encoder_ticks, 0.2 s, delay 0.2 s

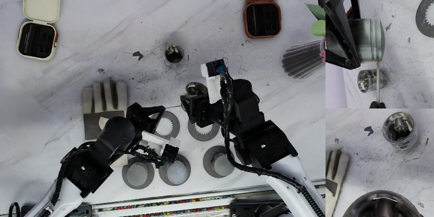R joints 27 86 61 -25 -15 20, 340 -84 145, 43 51 -75, 30 -86 -41, 59. L joints -40 84 49 1 9 75, 302 4 152, 50 -66 -56, -61 18 -77, 2. Camera 274 12 865, 5 -2 -100, -1 -100 2
2350,3031,2743,1766,1880,2277,59,1589,3007,2600,2060,2155,2902,2

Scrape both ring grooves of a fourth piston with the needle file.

2411,3035,2800,1692,2025,2381,19,1523,2982,2630,2000,2014,2858,0
